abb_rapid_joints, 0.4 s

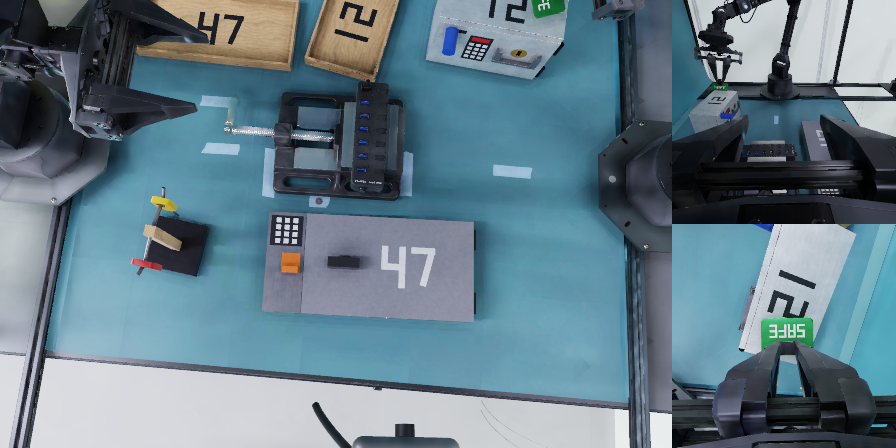R joints -50 -18 34 10 59 -69, 216 -252 174, 10 27 -96, 96 23 16, 11. L joints -1 -53 68 -1 -15 0, -4 176 297, -1 -100 -2, -100 1 2, 70. Camera -250 14 790, 20 1 -98, 8 -100 1
T_ROB_R: MoveAbsJ [-50.4,-17.5,34.3,9.6,59.0,-69.3], vmax, fine, tool0;
T_ROB_R: g_MoveTo 11.4;
T_ROB_L: MoveAbsJ [-0.9,-53.5,68.2,-1.0,-14.6,-0.4], vmax, fine, tool0;
T_ROB_L: g_MoveTo 70.4;

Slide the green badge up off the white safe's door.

T_ROB_R: MoveAbsJ [-58.1,-16.4,37.2,24.8,56.6,-74.3], vmax, fine, tool0;
T_ROB_R: g_MoveTo 0.0;
